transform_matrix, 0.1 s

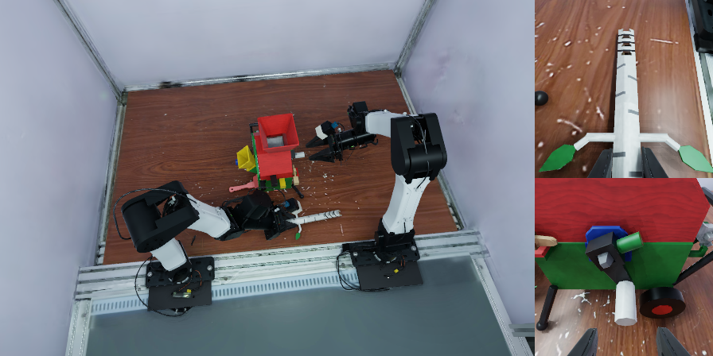R 320 -128 95, -4 94 -34, 100 5 0, 41. L 113 -39 25, 9 -81 -59, -99 -14 4, 20. Camera -199 45 936, 46 -2 -89, -9 -100 -2
right matrix: -0.011 0.999 -0.045 0.320 0.337 0.046 0.940 -0.128 0.941 -0.005 -0.337 0.095; gripper: 0.041
left matrix: 0.109 -0.990 0.088 0.113 -0.577 -0.135 -0.806 -0.039 0.810 0.037 -0.586 0.025; gripper: 0.020

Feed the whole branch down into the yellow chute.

right matrix: -0.011 0.999 -0.045 0.320 0.335 0.046 0.941 -0.128 0.942 -0.005 -0.335 0.095; gripper: 0.042
left matrix: 0.070 -0.991 0.113 0.119 -0.494 -0.133 -0.859 -0.059 0.867 0.005 -0.499 0.066; gripper: 0.018
